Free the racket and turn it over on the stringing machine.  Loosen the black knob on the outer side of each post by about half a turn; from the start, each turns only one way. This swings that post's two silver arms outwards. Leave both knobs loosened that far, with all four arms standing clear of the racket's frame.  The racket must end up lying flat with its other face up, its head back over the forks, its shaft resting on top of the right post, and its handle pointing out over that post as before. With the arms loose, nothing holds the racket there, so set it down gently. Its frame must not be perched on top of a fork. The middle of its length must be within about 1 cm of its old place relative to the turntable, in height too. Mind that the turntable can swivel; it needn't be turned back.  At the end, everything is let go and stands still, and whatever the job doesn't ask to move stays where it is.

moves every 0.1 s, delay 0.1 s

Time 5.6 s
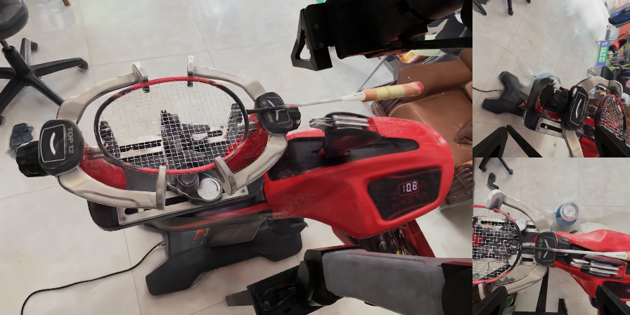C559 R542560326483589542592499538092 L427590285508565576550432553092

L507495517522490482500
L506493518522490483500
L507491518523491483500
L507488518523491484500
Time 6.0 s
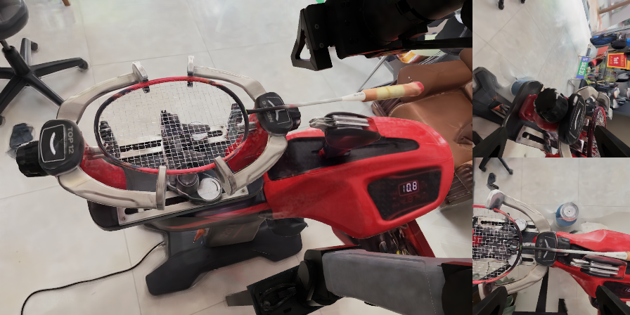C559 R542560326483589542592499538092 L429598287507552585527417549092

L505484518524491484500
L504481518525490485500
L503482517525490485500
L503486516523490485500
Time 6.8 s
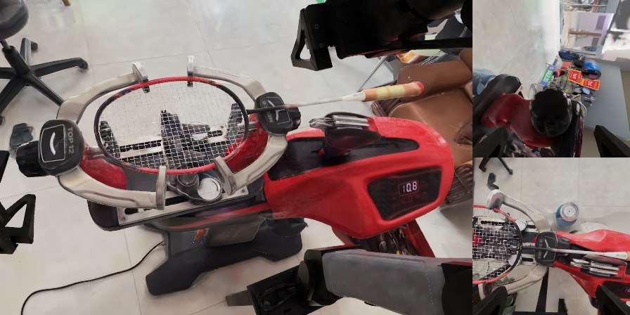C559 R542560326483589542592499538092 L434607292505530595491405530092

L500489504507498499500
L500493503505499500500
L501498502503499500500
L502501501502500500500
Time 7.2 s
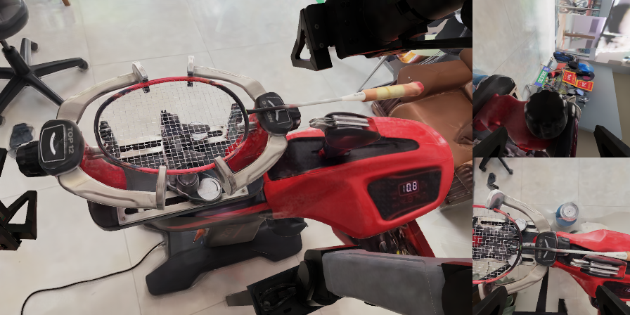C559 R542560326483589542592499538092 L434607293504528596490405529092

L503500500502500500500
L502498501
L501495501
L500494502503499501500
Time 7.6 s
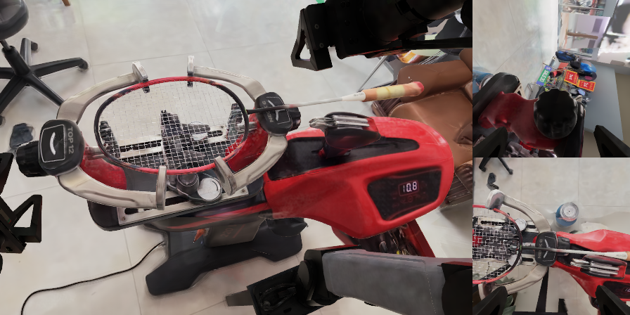C559 R542560326483589542592499538092 L435609292505530595489405530092

L499492502503499501500
L499492502503499501500
L499492502503499501500
L499492502503500501500
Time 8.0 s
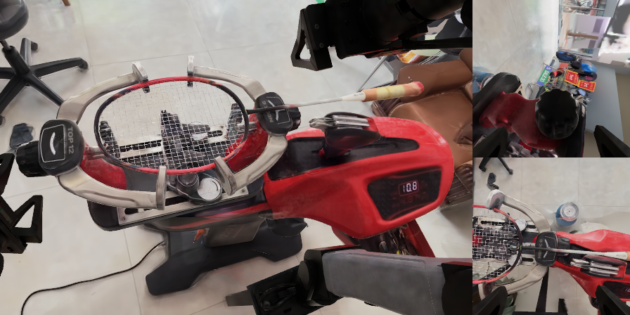C559 R542560326483589542592499538092 L435609292505530595488405531092

L499492502503500501500
L499493502503500501500
L499495501
L500496501
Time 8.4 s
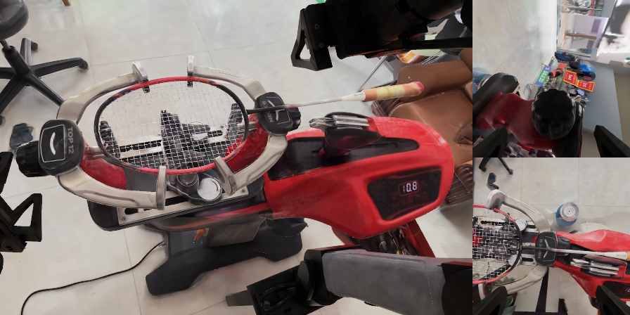C559 R542560326483589542592499538092 L435608292505528596489405528092

hold
hold
hold
hold
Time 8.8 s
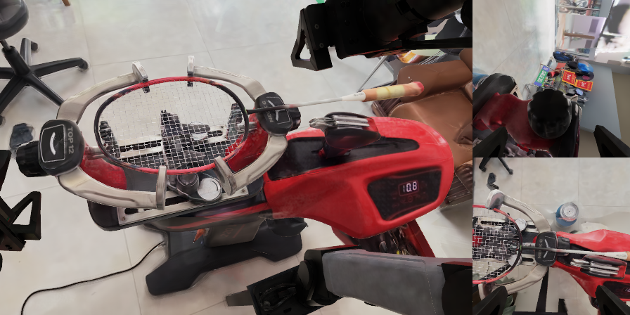C559 R542560326483589542592499538092 L435607293505527596489405528092

L497494507503498502500
L494487513507497503500
L495493525506497502500
L497499534504498501500
L500504532501500500500
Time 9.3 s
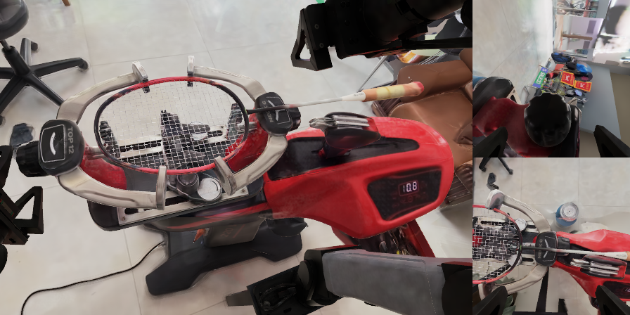C559 R542560326483589542592499538092 L435609297504528596489405528092

L501503525500501500500
L499499514501500501482
L499500508500500501482
L498499506500499500490
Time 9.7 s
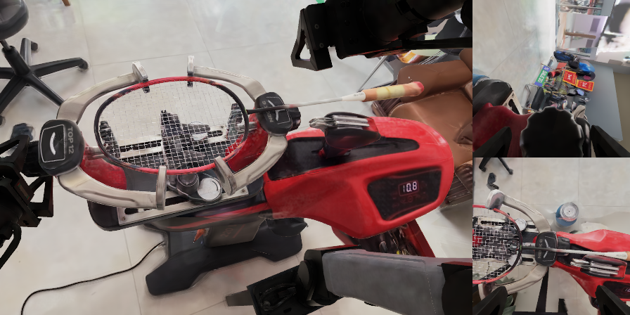C559 R542560326483589542592499538092 L436610302505528596489405528075

L498500505
L498500505
L498500505
L499500504500500500476
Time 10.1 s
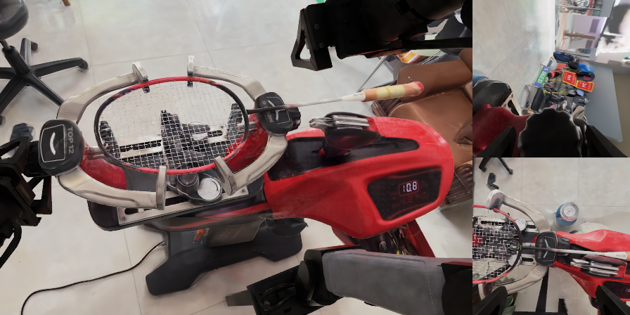C559 R542560326483589542592499538092 L436610303504527596489405528074

L500501502500500500476
L500500501500500500488
L500498501501500501492
L500498501501500501492
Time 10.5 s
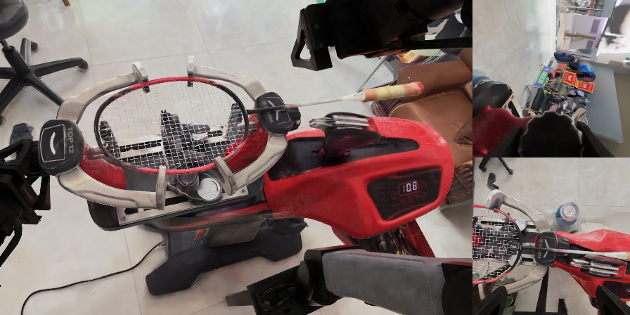C559 R542560326483589542592499538092 L436611303504528596489405529059

L500498501501500501492
R499501499500497500500 L502506500496502499490
R499501498500495499500 L504514498491504497490
R499503495500491498500 L506519498485506496490
R498505492500487498500 L507524496480508494490
R499509489499484498500 L508526495476510492490
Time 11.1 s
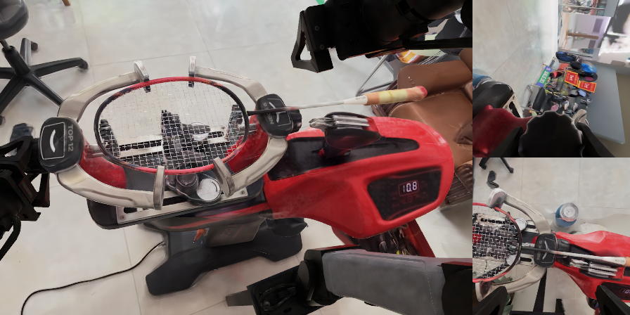C559 R542561326483590541590498543092 L435611305506533594489406533059

R501509486499481497500 L509526494473512491490
R501508484500480497500 L509525494471512491490
R501508482500480498500 L509523493471512491490
R501509480500480498500 L509521492471511492490
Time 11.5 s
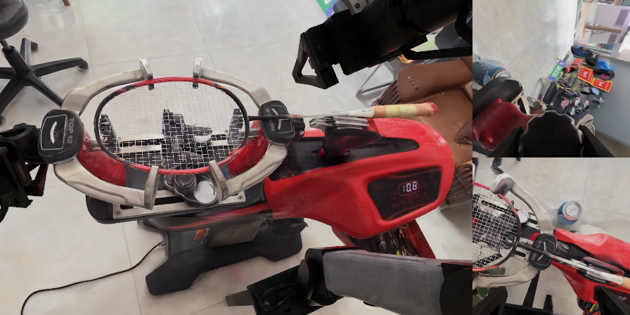C559 R543565324480591536582495557092 L434611310515548587489414550059

R501510480500481498500 L509520493472512492490
R500511479499480498500 L510519493473512493490
R500512479499480498500 L509517492474512493490
R500513480499480498500 L510516491473511493490
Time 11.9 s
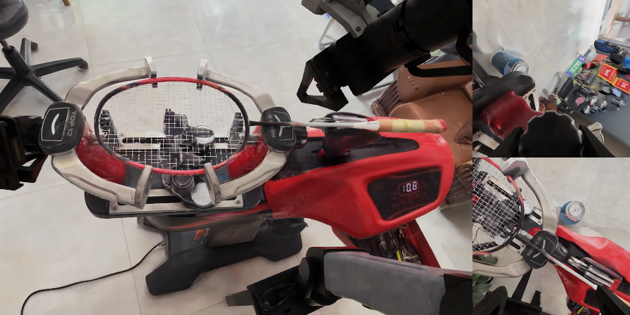C559 R545569321478592532572493569092 L434612314523563574492425566059

R500514479499481498500 L509515490473511493490
R500514479499481498500 L509514489472511494490
R501514479499481498500 L509513488472510494490
R500514480499481498500 L509512487472510494490
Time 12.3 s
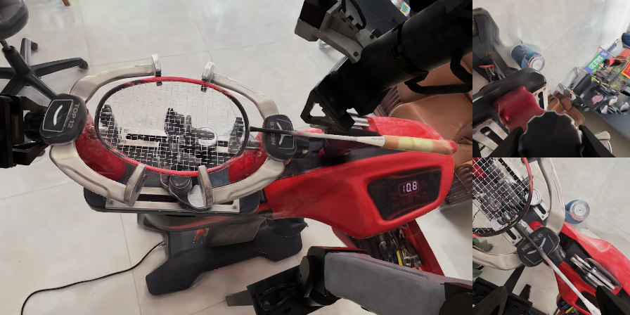C559 R546575317477593527560492580092 L434612319530575558499439579059

R500516481499481498500 L508511485471509495490
R500517481499481498500 L508510483470508495490
R500517482499481499500 L508508482470508496490
R501517483500481499500 L508507480469508496490
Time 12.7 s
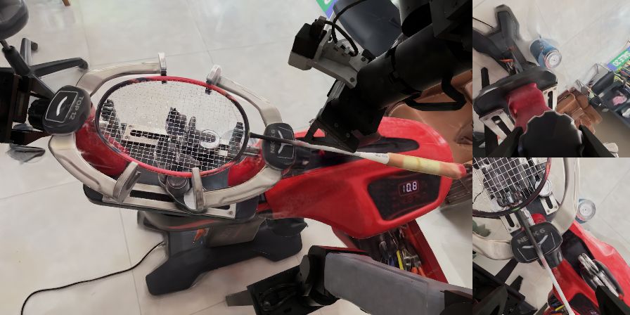C559 R548581313477595520546493589092 L434613324534585540507455589059

R500517484500481499500 L508506479469508496490
R500518484501481499500 L508504481470507497490
R500518485501482499500 L508503482470507497490
R499512488501487500500 L507503477475504496490
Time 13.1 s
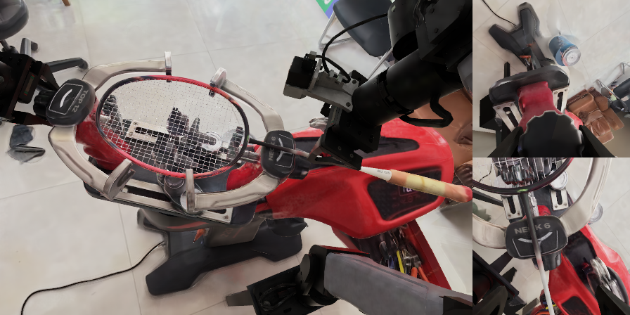C559 R549587310477596515532493594092 L435613328535591523515471594059

R498508490501490501500 L505503479480503496490
R498506491500493501500 L505502481483501496490
R498507489499494501500 L505502484484501496490
R497504490499496501500 L505502483486500496490
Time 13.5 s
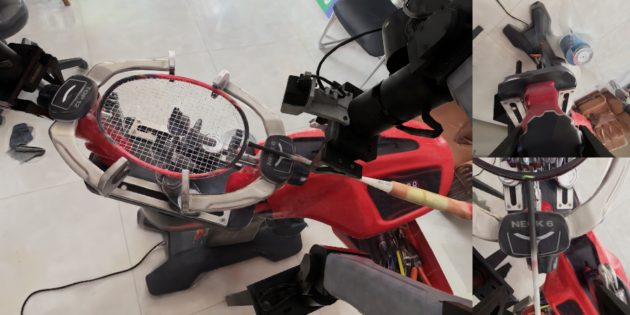C559 R550591308477596512523493597092 L435613331533594511521481596059

R498502491499497502500 L505502484489499495490
R498501492 L503502486491498495490
R498501491 L503502489492498496490
R497502490 L503502492493498496490
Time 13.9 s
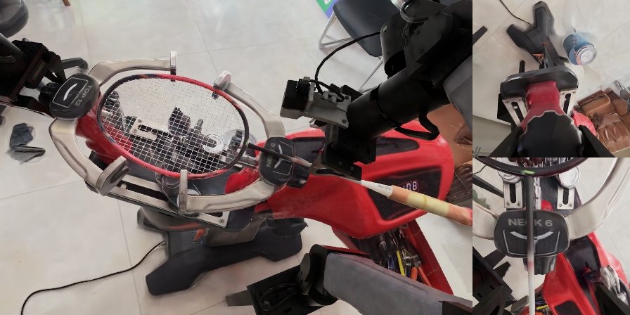C559 R550592308477596512522493597092 L436613331533594509522483596059

R497501490 L503502494494498496490
R496500491 L502502494495498495490
R497500492 L501502493495497495490
R496500492 L501502492495497495490
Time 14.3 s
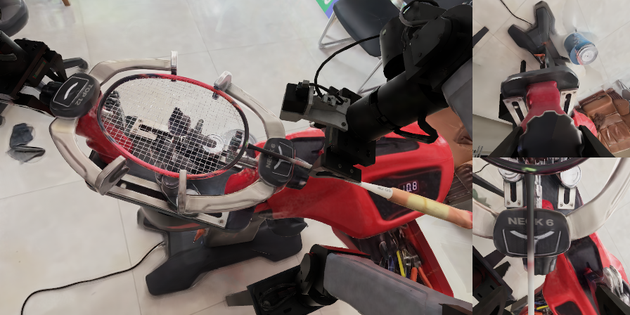C559 R550592307477596512522493597092 L436613332533594509523483596059

R496500492 L502502492495497495490
R496499492 L502502492495497495490
R497499493 L502502492495497495490
R497499494 L502502492495497496490
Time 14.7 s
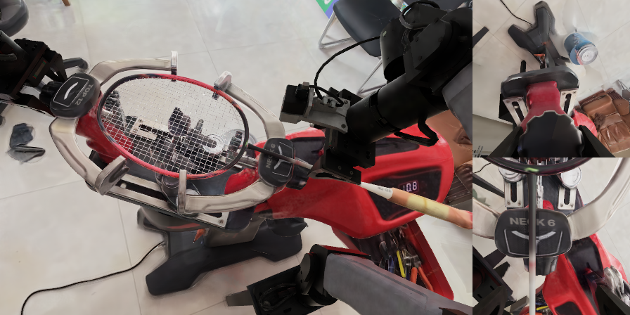C559 R550592307476596513521492597092 L436613332533594508523483596059

R498500495497500501500 L502502493495497496490
R498500495497500501500 L502502494496497496490
R499501495497500501500 L502502494496497496490
R499501496 L502502494496497496490
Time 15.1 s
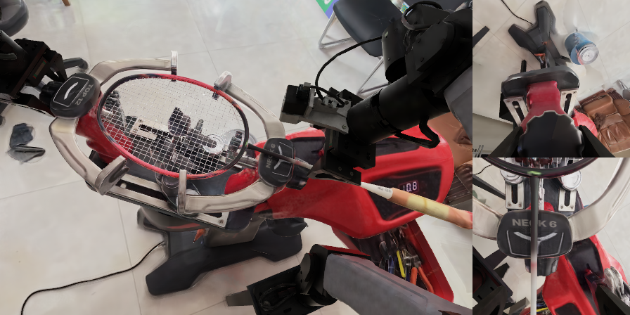C559 R549592306475596513521492597092 L436613332533594508523484596059

R500501497 L502502494496497496490
L502502495496498497490
L502501496497498497490
L503501497498498498490
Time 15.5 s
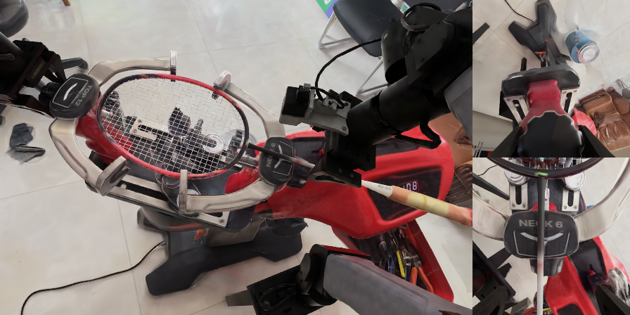C559 R549592305474596511521494598092 L436613331535593507522485596059

L503501498
L503501498
L502501498
L503501498
L502501499
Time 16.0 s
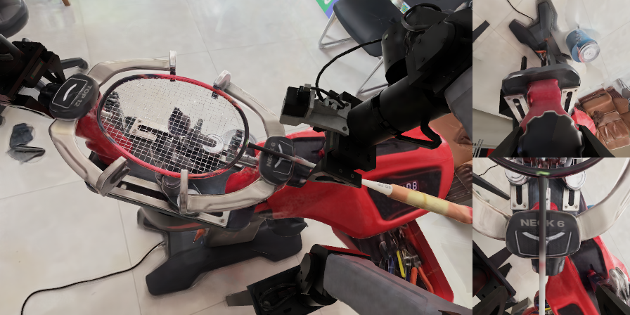C559 R549592305474596511521494598092 L436613331536593506522485596059

L502501499
L502501499
L502501499
L502501499
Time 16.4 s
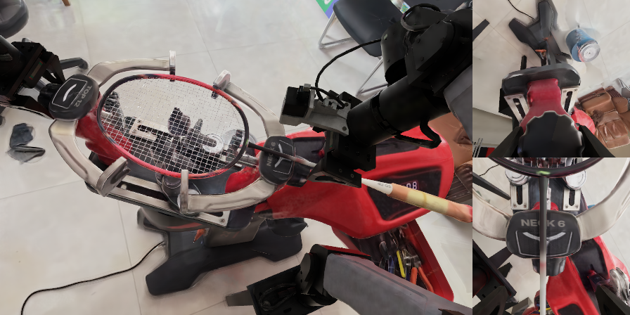C559 R549592305474596511521495598092 L436613331537593506521485597059

L502501500
L502501500
L502501500
R500502502 L503501500
R500504504502500499500 L503501500
R500511504501500500500 L502501500
R500517504500500500500 L502501500
R500524505495500501500 L502501500
R501529506492500502500 L503501500
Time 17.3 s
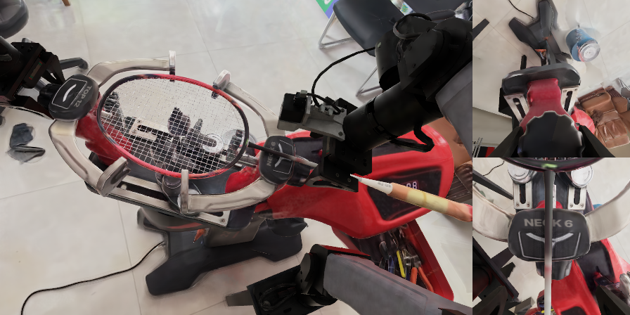C559 R549597304474596506521500598092 L436613331537593506521485597059

R501532506488500504500 L502501500
R501531504486500504500 L502501500
R500526505488500504500 L503501500
R500523506490500503500 L503501500
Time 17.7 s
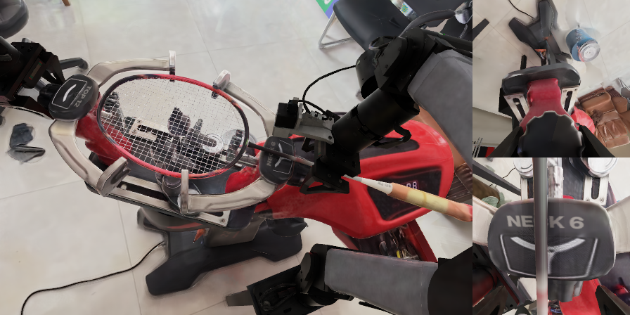C559 R549607304470595488521519596092 L436613331537593506521485597059

R500517504495500502489 L502501500
R500513503497500501489 L502501500
R499507502500500501487 L503501500
R499505502501500501492 L502501500
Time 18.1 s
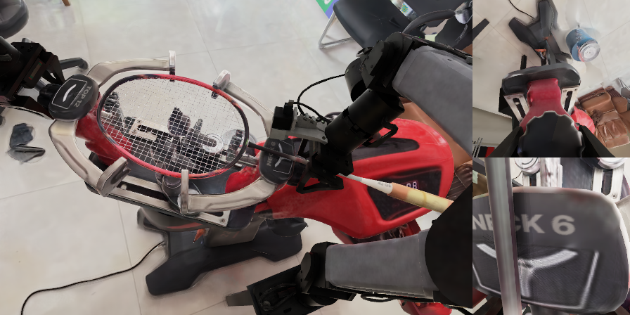C559 R550610304469593482521525594078 L436613331537593506521485597059

R499504502 L502501500
R499504501 L502501500
R499503501 L503501500
R499503501 L503501500
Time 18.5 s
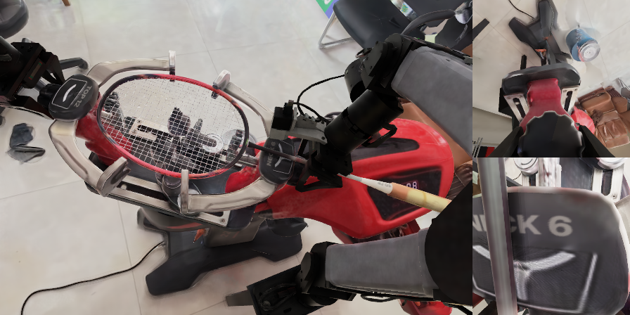C559 R549611304469593482521525594074 L436613331537593506521485597059

R500502502501500500475 L502501500499500501530
R500501502501500500475 L503501500499500501530
R500500501500500500488 L501501501501503503519
R499500499499500500492 L498502500502507505500
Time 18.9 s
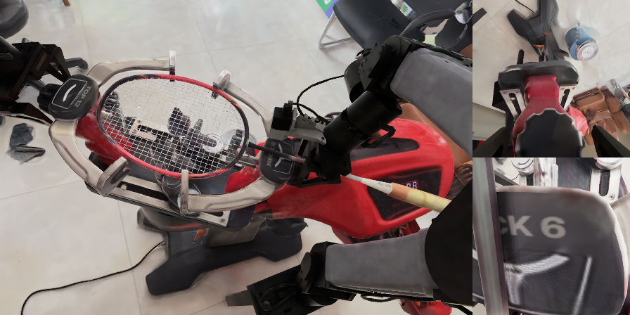C559 R549611305469594484521524595058 L437613331540591507513487598087

R499500499499500500492 L495501500502507505500
R499500499499500500492 L495500501503507505500
L494500506506507505500
L495499511510506504500
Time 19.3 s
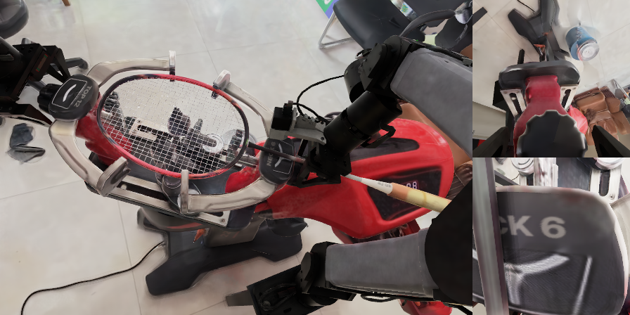C559 R549611305469594484521524595058 L436613330539592506515487598088

L496497515513505503500
L497495516516504501500
L497485518521503500500
L498475520526503499500
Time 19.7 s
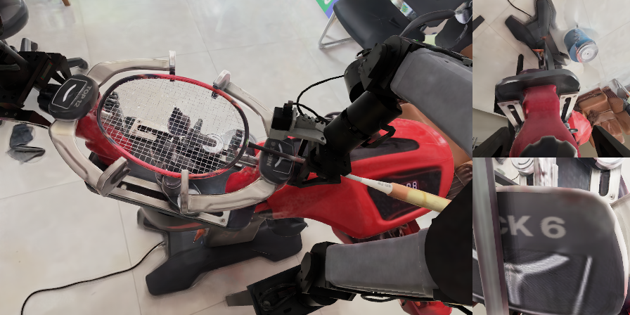C559 R549611305469594484521524595058 L436619332539592508518484597088

L500464523531503498500
L499460525534503497500
L497462523535502497500
L496464521535502496500
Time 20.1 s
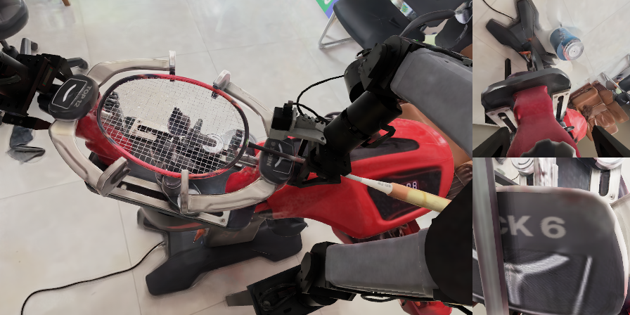C559 R549611305469594484521524595058 L437618333542587526518464592088

L497465519534502496500
L497462520535503496500
L497460519536503497500
L497458519536503497500
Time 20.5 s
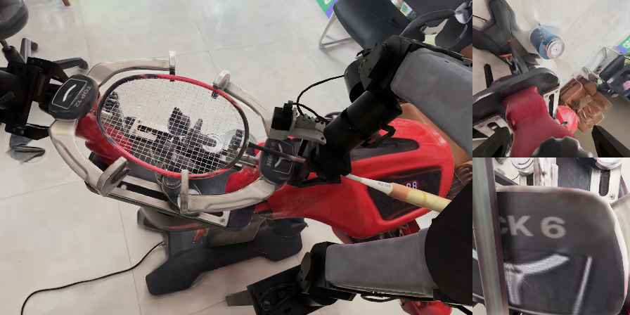C559 R549611305469594484521524595058 L437618333546578543515446583088

L497457518537502497500
L496456519537502497500
L497456517536502497500
L496454517536502497500
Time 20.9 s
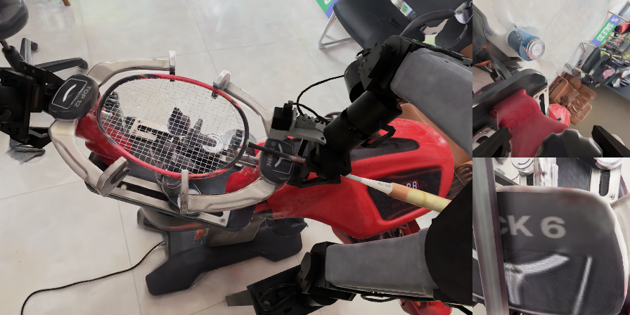C559 R549611305469594484521524595058 L437618333549565559513428569088

L497455514535502497500
L497456511533502497500
L497459508529501497500
L497463505526501498500
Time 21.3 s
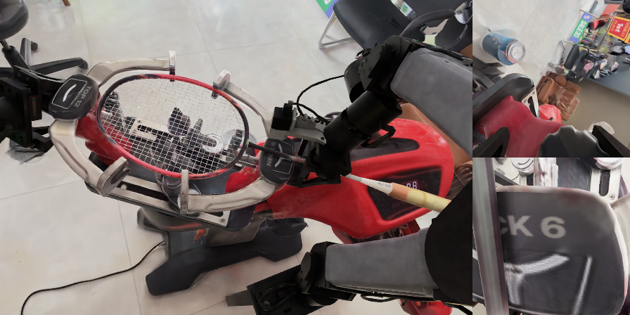C559 R549611305469594484521524595058 L438617334551549570509416553088

L497467503521501499500
L497470502517501499500
L496473502514501500500
L497476501512501500492
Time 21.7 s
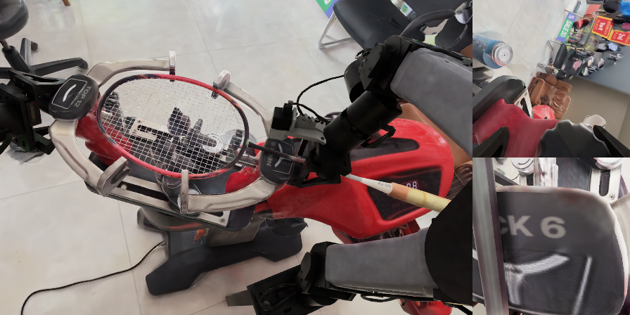C559 R549611305469594484521524595058 L438616333552541575506411545088

L497479500509501500492
L498484499507501500495
L498486498506501500500
L498486498505501500493
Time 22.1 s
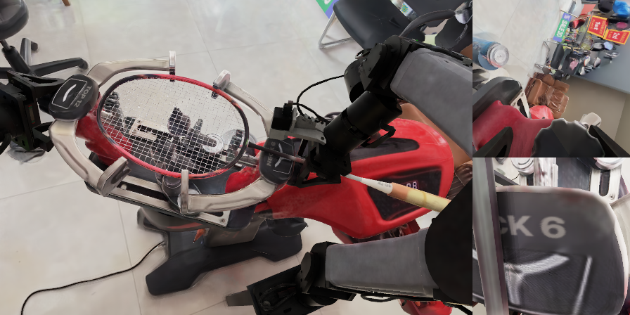C559 R549611305469594484521524595058 L438615334552539576505410543081

L498486498505501500493
L498487497504501500500
L498489496503501500500
L498489496503501500500
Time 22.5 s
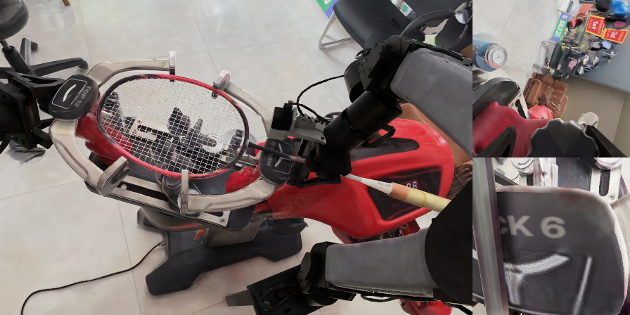C559 R549611305469594484521524595058 L438614334552538577506409541074

L498490496503500500500
L498490497503500500476
L499492500503500501476
L500498500501500500487
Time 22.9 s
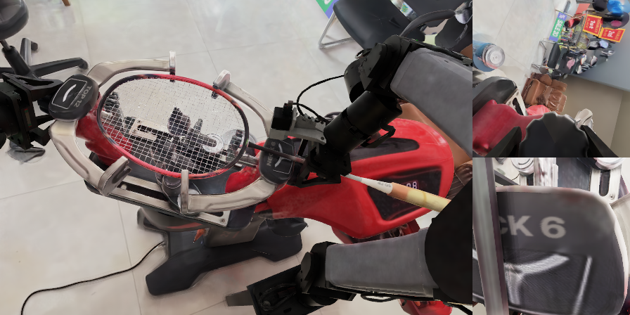C559 R549611305469594484521524595058 L437611333552536578506408538058

L500500499500500500493
L499500499500500500493
L499500499500500500493
L500501499
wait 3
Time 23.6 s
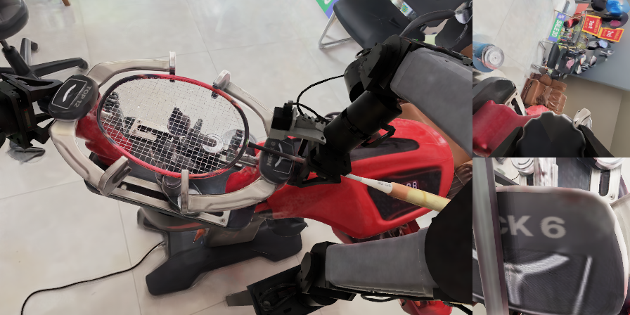C559 R549611305469594484521524595058 L437611333552535578506408538058

hold
R501500501502500499490
R501501503504500499490
R502501504508501498490
R502501506512501497490
